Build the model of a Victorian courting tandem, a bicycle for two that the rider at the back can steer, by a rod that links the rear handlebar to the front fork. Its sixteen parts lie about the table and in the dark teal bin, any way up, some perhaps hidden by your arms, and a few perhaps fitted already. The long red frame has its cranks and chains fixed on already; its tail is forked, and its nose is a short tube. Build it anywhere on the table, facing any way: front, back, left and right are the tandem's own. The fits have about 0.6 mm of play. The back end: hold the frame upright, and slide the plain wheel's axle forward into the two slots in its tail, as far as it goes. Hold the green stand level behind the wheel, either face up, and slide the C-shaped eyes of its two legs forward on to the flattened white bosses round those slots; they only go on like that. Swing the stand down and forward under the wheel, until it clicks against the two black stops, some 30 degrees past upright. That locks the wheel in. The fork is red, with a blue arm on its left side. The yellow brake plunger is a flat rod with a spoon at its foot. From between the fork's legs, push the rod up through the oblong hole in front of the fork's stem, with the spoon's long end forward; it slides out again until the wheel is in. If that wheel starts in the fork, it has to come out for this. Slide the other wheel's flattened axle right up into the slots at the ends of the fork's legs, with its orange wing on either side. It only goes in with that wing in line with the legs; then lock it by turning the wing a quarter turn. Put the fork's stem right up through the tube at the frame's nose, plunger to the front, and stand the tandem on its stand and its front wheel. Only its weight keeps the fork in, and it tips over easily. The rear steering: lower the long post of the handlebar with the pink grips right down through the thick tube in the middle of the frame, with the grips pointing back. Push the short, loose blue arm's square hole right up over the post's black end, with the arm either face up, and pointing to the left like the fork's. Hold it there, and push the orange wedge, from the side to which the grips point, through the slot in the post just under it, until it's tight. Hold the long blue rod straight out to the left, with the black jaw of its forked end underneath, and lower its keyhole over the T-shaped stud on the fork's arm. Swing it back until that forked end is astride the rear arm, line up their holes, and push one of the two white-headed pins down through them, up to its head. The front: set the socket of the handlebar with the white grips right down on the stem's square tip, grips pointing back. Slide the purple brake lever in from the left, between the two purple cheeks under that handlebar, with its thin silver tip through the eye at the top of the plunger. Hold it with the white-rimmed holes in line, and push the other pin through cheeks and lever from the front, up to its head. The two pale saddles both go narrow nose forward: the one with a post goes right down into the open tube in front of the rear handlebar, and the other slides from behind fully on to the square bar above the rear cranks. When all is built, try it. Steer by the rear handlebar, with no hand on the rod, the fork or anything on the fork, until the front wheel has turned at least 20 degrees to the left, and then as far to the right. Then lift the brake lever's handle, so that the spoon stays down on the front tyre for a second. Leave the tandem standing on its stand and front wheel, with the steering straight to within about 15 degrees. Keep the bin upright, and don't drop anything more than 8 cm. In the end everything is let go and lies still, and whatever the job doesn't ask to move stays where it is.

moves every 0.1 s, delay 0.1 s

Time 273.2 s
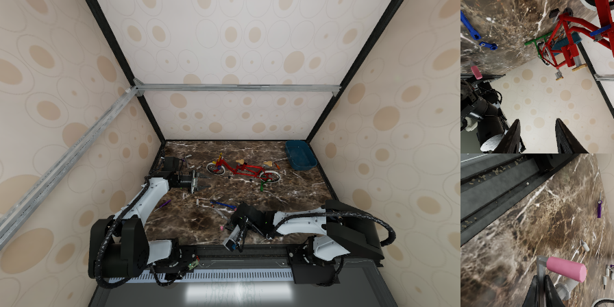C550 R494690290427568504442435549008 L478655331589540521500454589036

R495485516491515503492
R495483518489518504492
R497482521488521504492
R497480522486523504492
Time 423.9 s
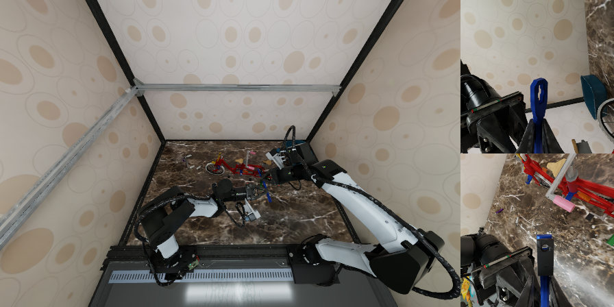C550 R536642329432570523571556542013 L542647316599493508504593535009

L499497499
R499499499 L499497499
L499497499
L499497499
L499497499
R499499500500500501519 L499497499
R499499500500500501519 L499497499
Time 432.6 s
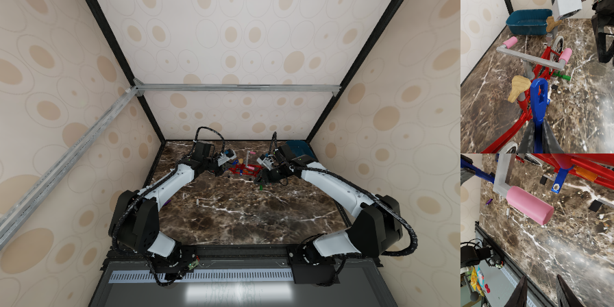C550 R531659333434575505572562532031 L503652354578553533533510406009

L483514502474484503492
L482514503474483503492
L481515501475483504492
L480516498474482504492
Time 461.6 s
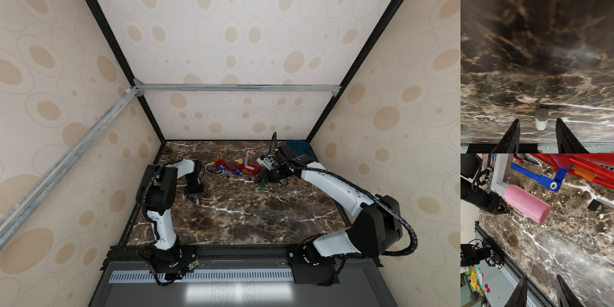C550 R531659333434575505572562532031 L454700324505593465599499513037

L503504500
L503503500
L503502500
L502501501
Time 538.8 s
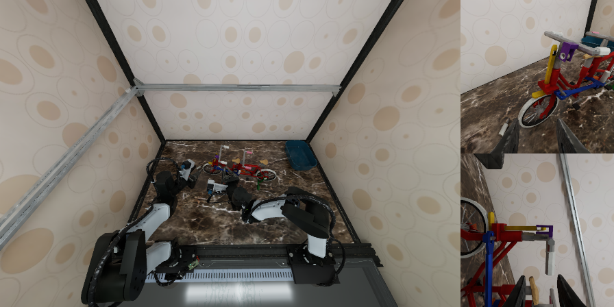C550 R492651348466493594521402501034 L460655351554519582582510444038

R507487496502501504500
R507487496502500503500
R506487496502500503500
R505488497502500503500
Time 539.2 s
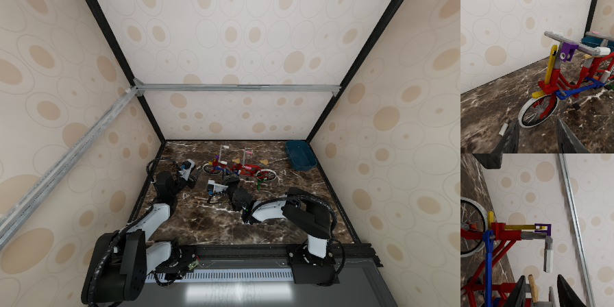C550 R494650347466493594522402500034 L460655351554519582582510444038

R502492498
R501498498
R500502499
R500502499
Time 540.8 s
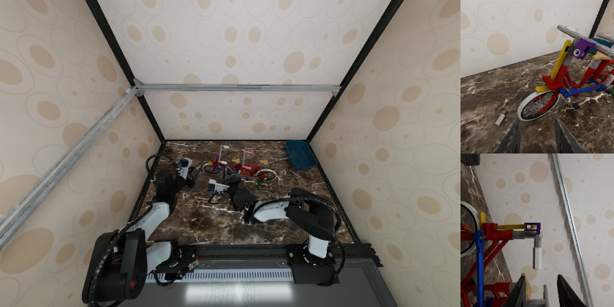C550 R494648347466490594524403499034 L457658353550525583586495450035

L480518509478485485500
L480519508478485485500
L479521506478484485500
L479521505478483485500
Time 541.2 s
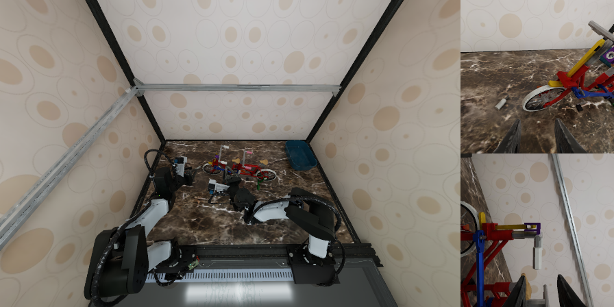C550 R494648347466490594524403499034 L452662355542535584590473466035

L480521503478483484500
L479520503478482484500
L479520502478482485500
L479520501479481485500
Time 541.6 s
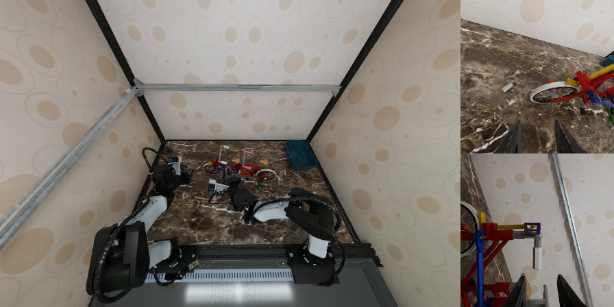C550 R494648347466490594524403499034 L446667356535545582589456487035

L479520499479481485500
L479521497479480485500
L479521496479480485500
L480520495480480486500
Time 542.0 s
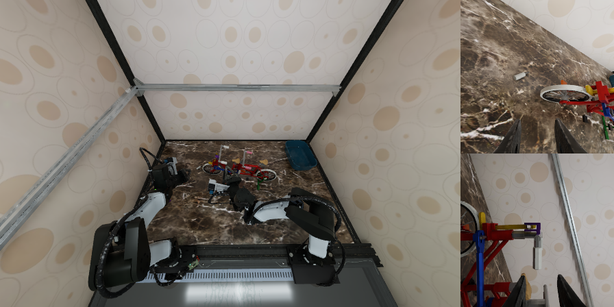C550 R494648347466490594524403499034 L442670356528553580583445508035

L480520493480479486500
L480520492480479486500
L485516493484484490500
L486515493485485491500
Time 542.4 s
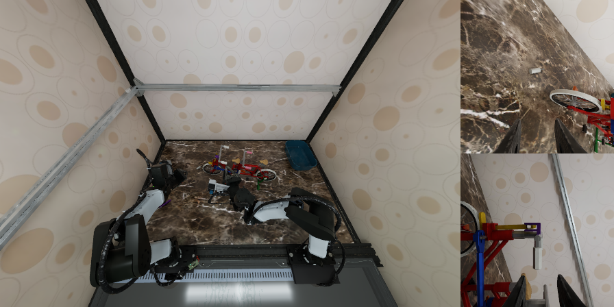C550 R494648347466490594524403499034 L436674354522563575572438531035

L487514492486486492500
L486513493487486492500
L489511494489489494500
L491511494490490495500
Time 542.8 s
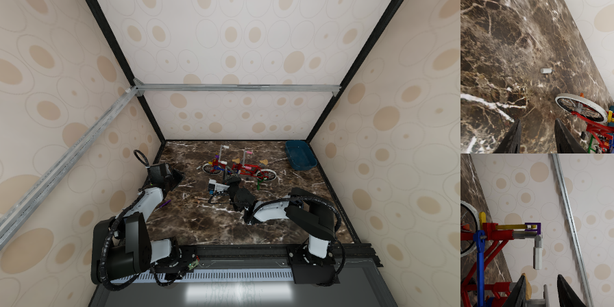C550 R494648347466491594524403499034 L433677353517569571562437547035

L491511494490490495500
L490511493490489494500
L489511493489488494500
L490509493490490495500
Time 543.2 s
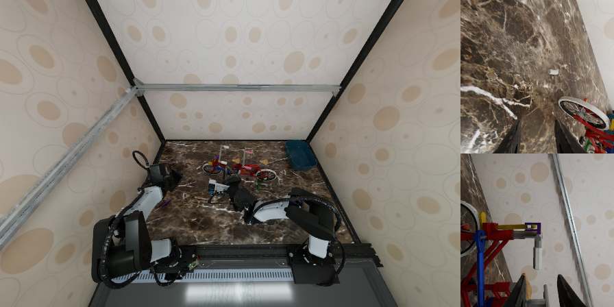C550 R494648347466491594524403499034 L431678352515572568554437555035

L493508495492493497500
L495507496494496498500
L496507496495497499500
L497506497495497499500
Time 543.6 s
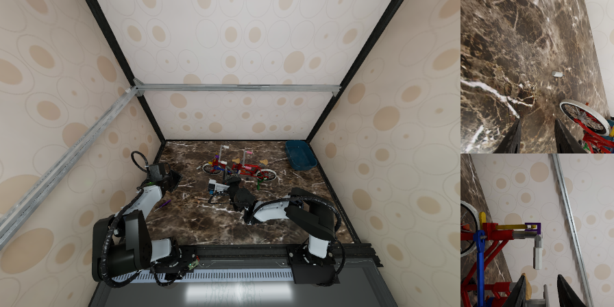C550 R494648347466491594524403499034 L430679351514574566551437559035

L497506497495498499500
L497505497496498499500
L498503498
L499502498
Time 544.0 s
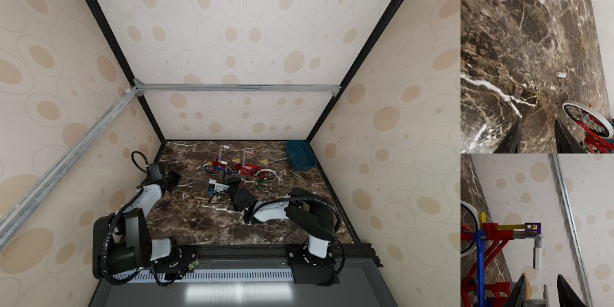C550 R494648347466491594524403499034 L430680351513576564549439562035

hold
hold
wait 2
L495502497496494497500
L491505494492488494500
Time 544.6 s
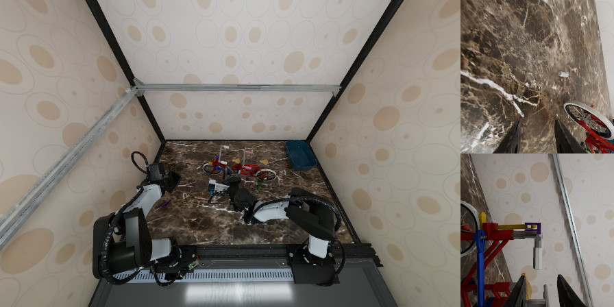C550 R494648347466491594524403499034 L429681350513577563548440564035

L487508490489483492500
L486511486486480491500
L487512482485478491500
L487512481485478491500
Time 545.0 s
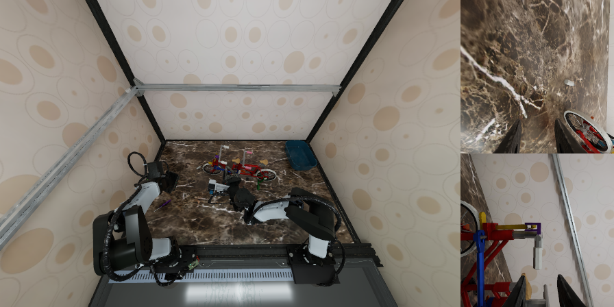C550 R494648347466491594524403499034 L425682348509581557534443575035

L488511479485477491500
L487512478484477491500
L488511477484476491500
L489511476484476492500
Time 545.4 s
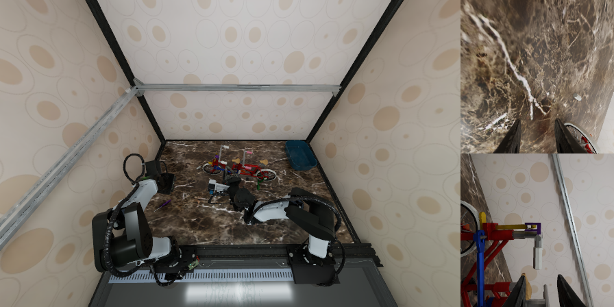C550 R494648347466491594524403499034 L420684344503588547508453588035

L490510474483476492500
L491510472483476493500
L490509471483475493500
L492508469483475494500
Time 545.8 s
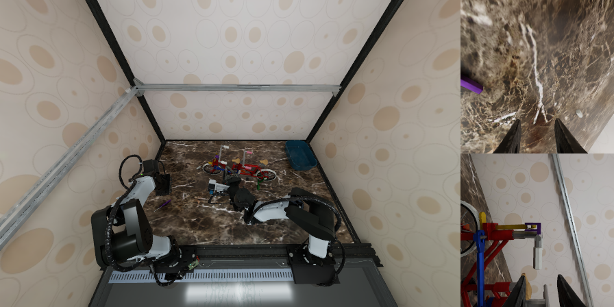C550 R494648347466491594524403499034 L417685340501593537488463592035

L492507469483474494500
L493506468483474495500
L493506467482475495500
L494505466482475496500
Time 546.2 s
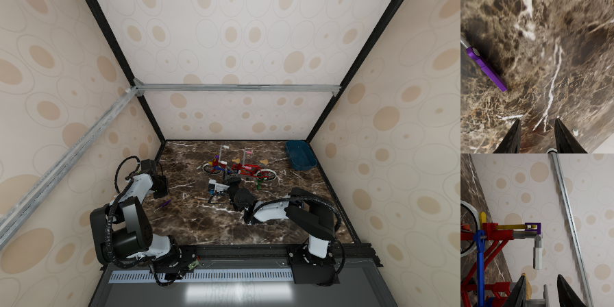C550 R494648347466491594524403499034 L413685333497597524461477589035

L495505466483477496500
L497503466483478497500
L498504467484480497500
L499504469485482498500
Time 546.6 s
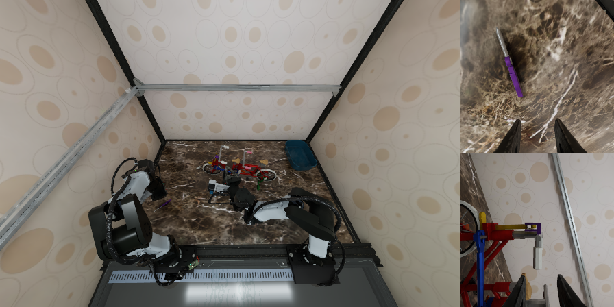C550 R494648347466491594524403499034 L410685328495599512442487581035

L501505474488487498500
L502508479490491498500
L503511483492495498500
L503513485493497498500
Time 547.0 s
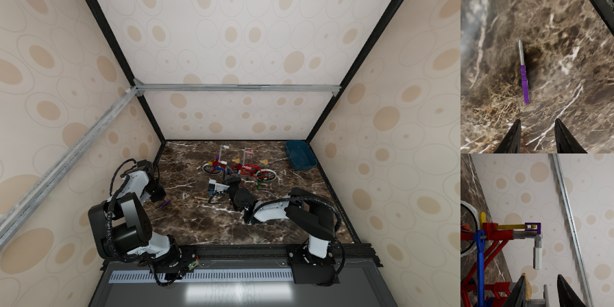C550 R494648347466491594524403499034 L409686325495600507435491575035

L504514486493498498500
L504515485493498498500
L505516485493498498500
L505514484494498499500
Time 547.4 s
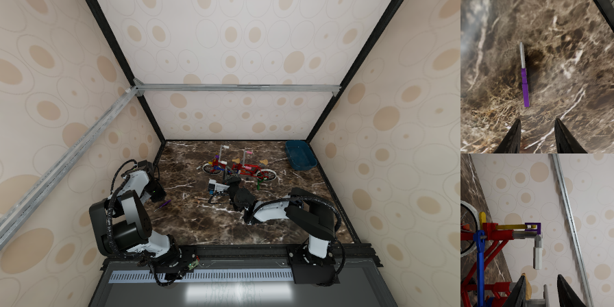C550 R494648347466491594524403499034 L409688325495600506433493574035

L505512485494499499500
L505510485494499499500
L505508486494499498500
L506508485494500498500
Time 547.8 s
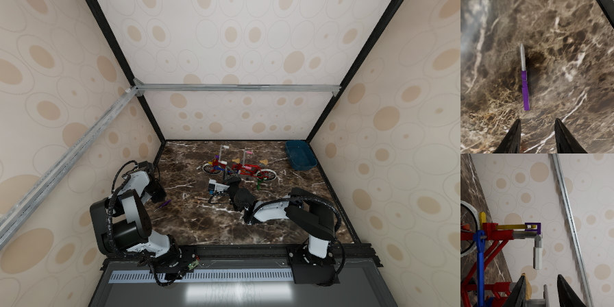C550 R494648347466491594524403499034 L408689324495600506433492574035

L506508485494500498500
L505507486495500498500
L504505490496500499500
L503502493497500499500
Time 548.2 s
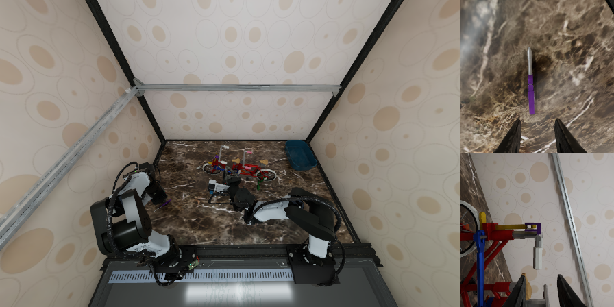C550 R494648347466491594524403499034 L409690322495600503433495574035

L502501496
L501500497
L501500498
hold
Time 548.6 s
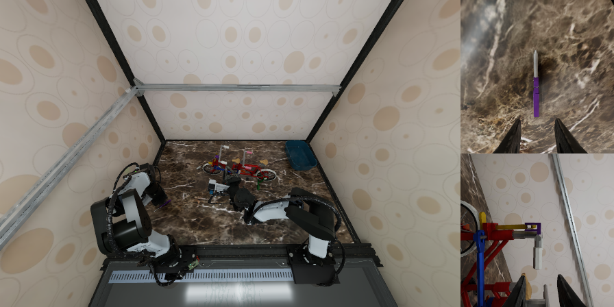C550 R494648347466491594524403499034 L410691321496600501433497574035

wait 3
L500506501
L499513501
L499518501499500500500
L498519504
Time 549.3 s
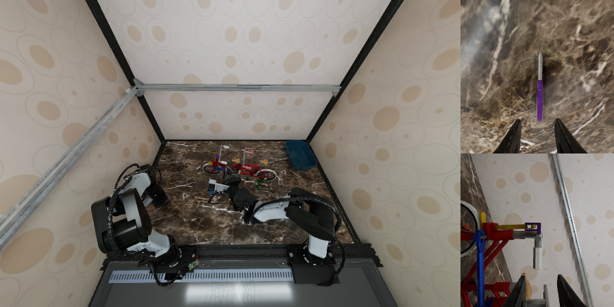C550 R494648347466491594524403499034 L410694319497600498433500574035

L497514506
L496511507503500502500
L497509506503500502500
L497509506503500502500
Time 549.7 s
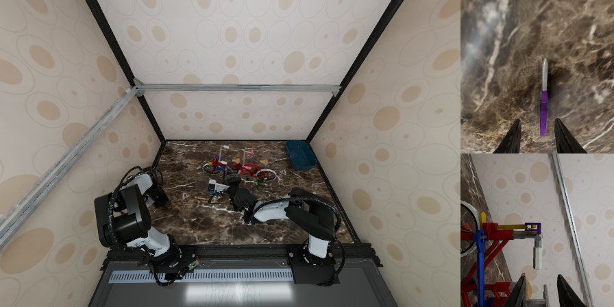C550 R494648347466491594524403499034 L410698320497600497433500574035

L497509506
L497509506
L497509506
L498506505
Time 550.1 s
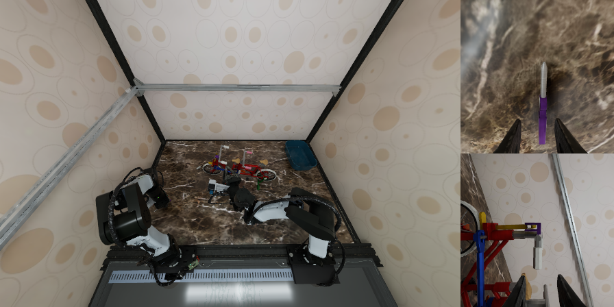C550 R494648347466491594524403499034 L410700320497600498433500574035

L498503505
L498501505
L498501504
L498501504
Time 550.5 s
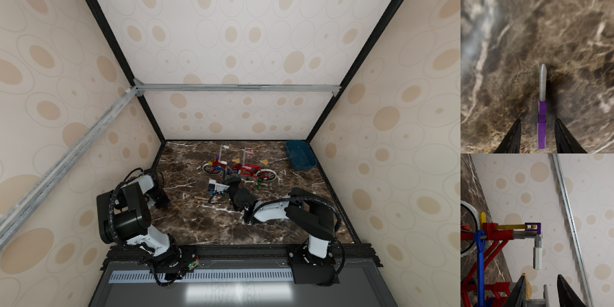C550 R494648347466491594524403499034 L410701320497600498433499574035

L498501504
L499501503
L499501502
hold
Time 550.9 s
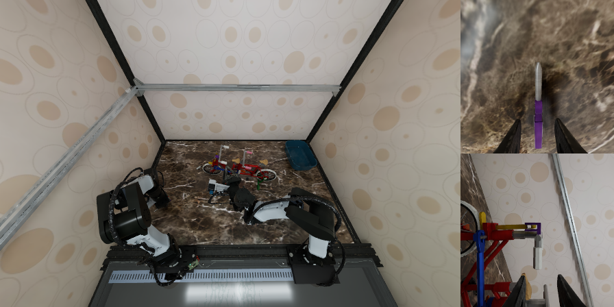C550 R494648347466491594524403499034 L409701321496600500433497574035

hold
hold
hold
L501500499500500500465
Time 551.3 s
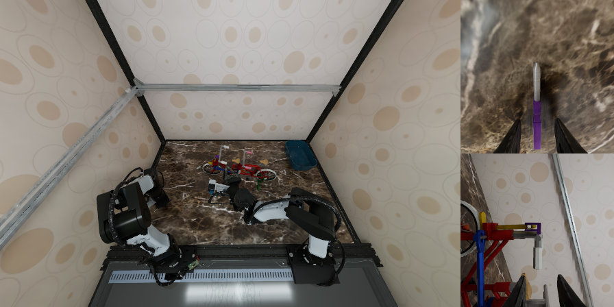C550 R494648347466491594524403499034 L409701321496600500433497574035

L501500499500500500465
L500500500500500500486
L500500499500500500494
L501500500500500500494
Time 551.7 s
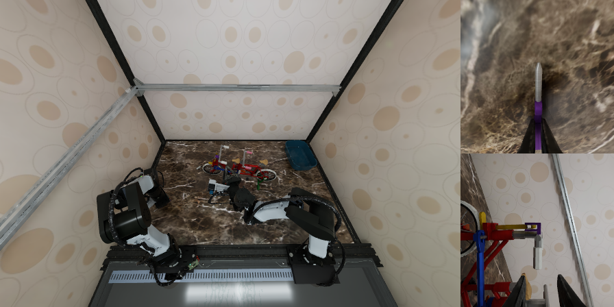C550 R494648347466491594524403499034 L409701321496600500432497574007

L500500500500500500494
L500495499
L500490499
L501484500
L501478500
L499472502
L498469504
L498475503
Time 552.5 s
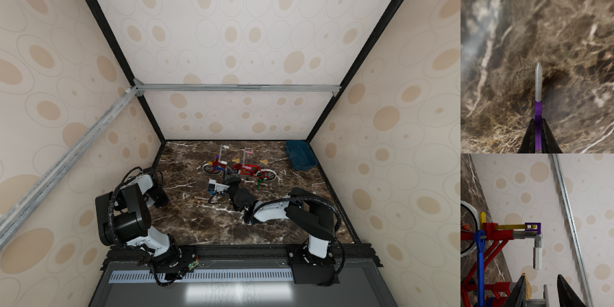C550 R494648347466491594524403499034 L410698320496600498432499574007

L500482502
L500488501
L499489503
L498489504
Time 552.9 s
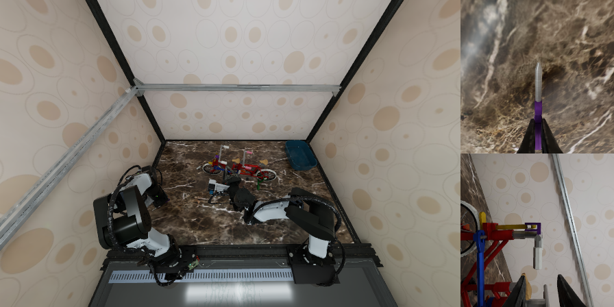C550 R494648347466491594524403499034 L410695320497600498432499574007

L498489505
L498490504
L499493503
L500498501
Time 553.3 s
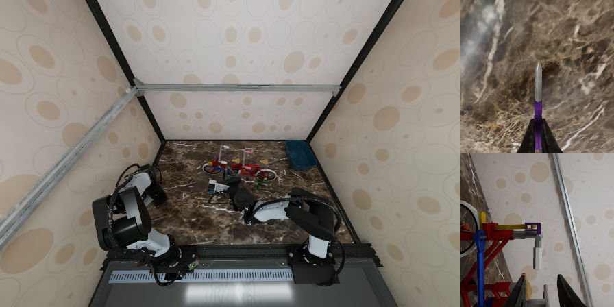C550 R494648347466491594524403499034 L409693321496600500432497574007

hold
hold
hold
R500500500498499502500
R500499501497497504500
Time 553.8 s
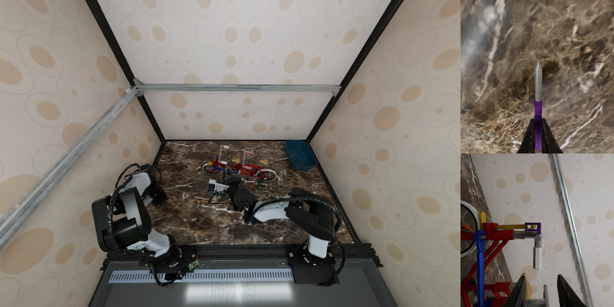C550 R494648347466491594524403499034 L409692321496600500432497574007

R501499501494495507500
R503498500492494509500
R503499499489492511491
R504501500487492512491
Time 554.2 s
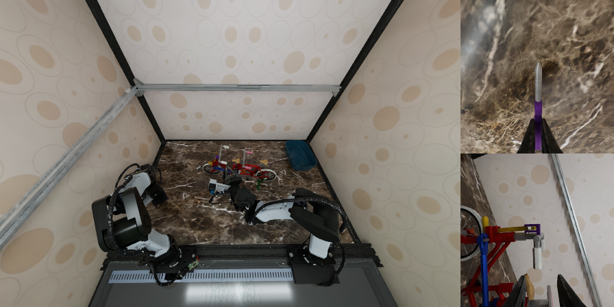C550 R494647346463493593530405505032 L409692321496600500432497574007

R505505500484491513494 L502501505501502501493
R506508498481490514500 L505501510503505502493
R507512497479490514500 L510501517506508503493
R507514495478490515500 L513501522508510504493
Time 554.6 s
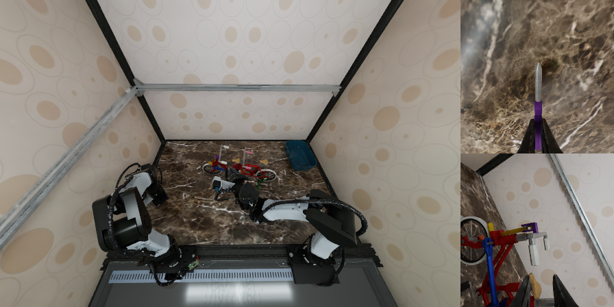C550 R497646345457500590541411520025 L410692322495600501434496575007

R507516494477491515500 L517501526511513506493
R508518493476492515500 L519501527512514506493
R509518493476492515500 L524499530514516507493
R510518493476493515500 L527497534517518507493
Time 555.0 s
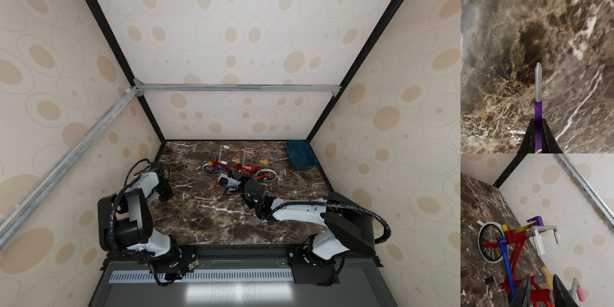C550 R500648343449511586552424540025 L416693329491599510444487582007

R506516495482495510500 L519497526513513506493
R505515494482495510500 L520495526514513505493
R505516493481494511500 L523494528516514506493
R506513495484496509500 L521495523514513505493
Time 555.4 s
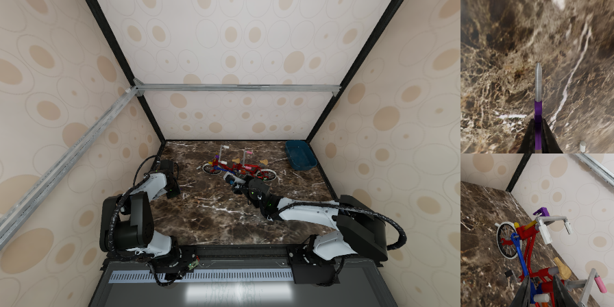C550 R502651341442520579557441557025 L425692338489596524459473587007

R507511495484496511500 L526492524515514504493
R506511494483495512500 L528489526516515504493
R507511495484496510500 L524490523515513504493
R507510495484496510500 L530489523516514503493
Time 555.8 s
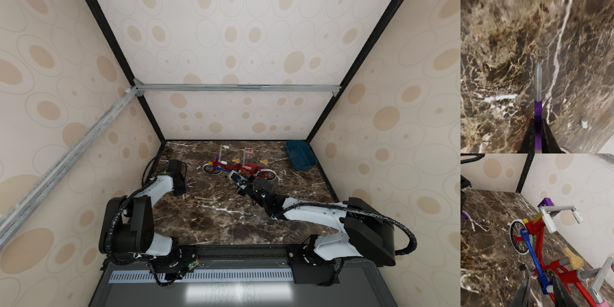C550 R506653340438526574561456566025 L435690343491593536473463589007

R506509493483495511500 L532487523518514503493
R505510493485495510500 L529487520516513503493
R505509493484495510500 L533484520518513502493
R505509492483494511500 L534481521519513502493
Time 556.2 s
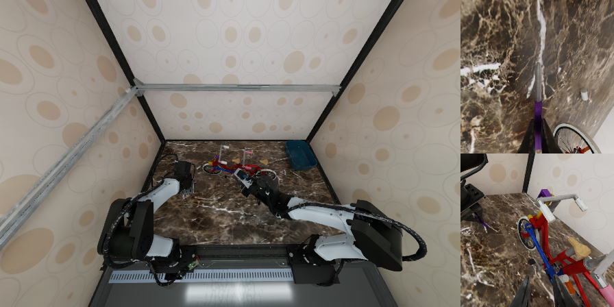C550 R508655339433529569563472573025 L444689347494588547484453587007

R505508493485495510500 L533483518518513501493
R505508493484495511500 L536480517519513500493
R504507491484494512500 L537478516520513500493
R505506492485494511500 L536478515519513500493
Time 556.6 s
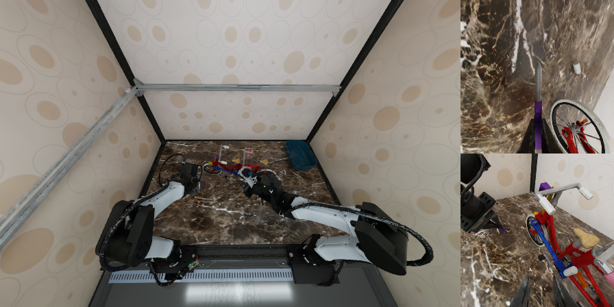C550 R510656338429531563562487577025 L454686349500583556494444583007

R505505491485494510500 L538475514520513499493
R504503491485494510500 L539474512520513498493
R503504491486494509500 L538474509520513497493
R504505491486494509500 L540471507520513496493
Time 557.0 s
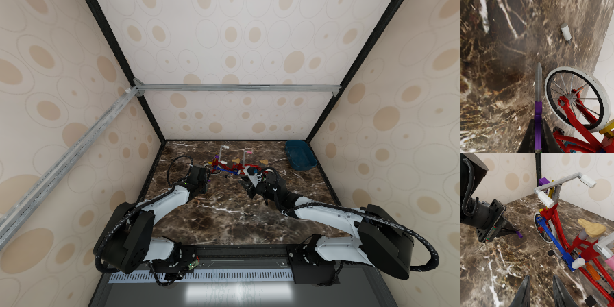C550 R512657336423531555560506580025 L467682350510575565505434575007

R504506490486494508500 L541469505521513495493
R504505491487495507500 L541469504521512495493
R504503491489495507500 L541467501521512494493
R504503491489495507500 L541466499521512493493
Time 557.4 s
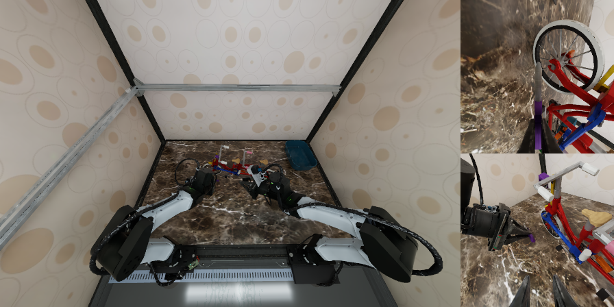C550 R513657334419531550556518581025 L478679348520568571512426567007

R504504492490496506500 L539464498521512493493
R503503493491496505500 L540462496521512492493
R502502493492496505500 L538462494521512491493
R502502494493496504500 L533464494519510491493
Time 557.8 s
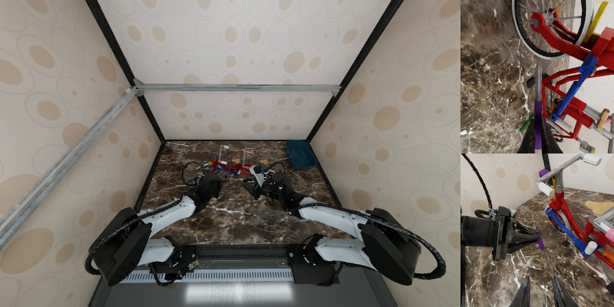C550 R515657332416530544553529580025 L491673344533557575517418555007

R502503495495497503500 L528466494518509491493
R501503497497498501500 L524467495517507492493
R501503498 L521468495515506492493
L518469497514506492493
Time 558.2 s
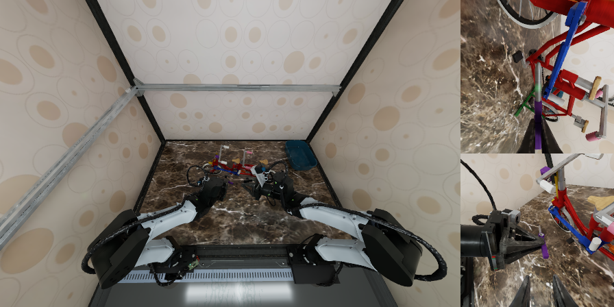C550 R515658331415530542551533579025 L498670340541549576517413547007

R501502499 L513472500513504493493
R501502499 L511475500512504493493
R501502500 L512476498511504494493
R500502500 L512476498511504493493
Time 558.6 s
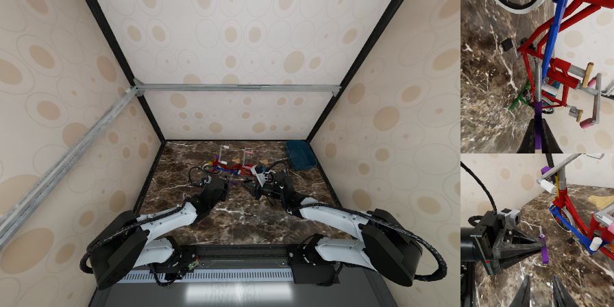C550 R515658331414530541550534580025 L500668339544546577517411543007

L512475497511504493493
L511475497511504493493
L511475498511504493493
L509476500511503494493
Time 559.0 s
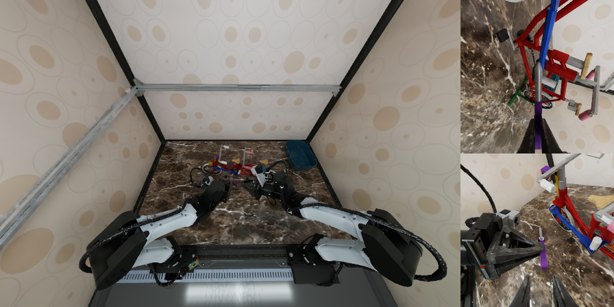C550 R515658331414530541550534580025 L502666338547544577516410541007

L507478501510502494493
L505479501509502494493
L505480501509501495493
L505480502509501495493
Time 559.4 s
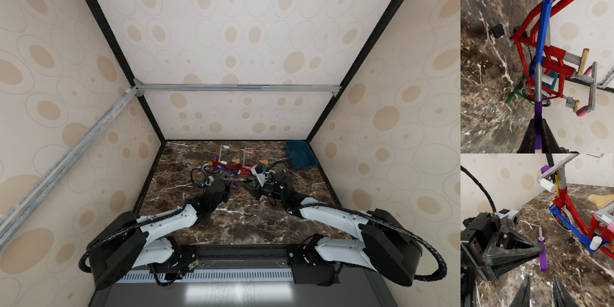C550 R515658331414530541550534580025 L503666338548542577516410540007

L505480502509502495493
L504481502508501495493
L504483502507501495493
L503487503505501496493
